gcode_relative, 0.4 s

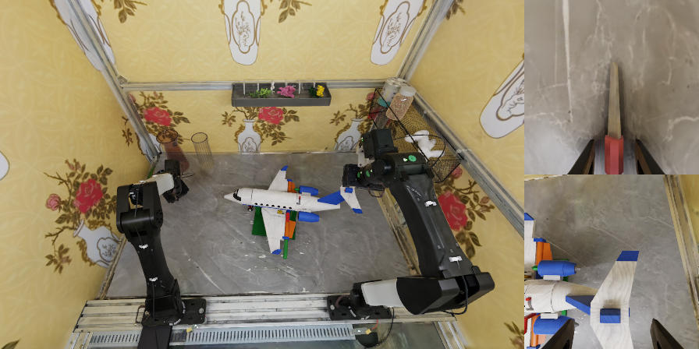R 311 -292 306, 51 -6 -86, -16 -99 -2, 65. L 468 411 15, 32 28 -91, 67 -74 0, 34. Camera -109 17 849, 64 -1 -77, -2 -100 0

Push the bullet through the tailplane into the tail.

T1 G91 G1 X0.3 Y0.4 Z-0.2 A0.0 B0.0 C0.0 S66.5
T2 G91 G1 X-0.6 Y-0.6 Z0.0
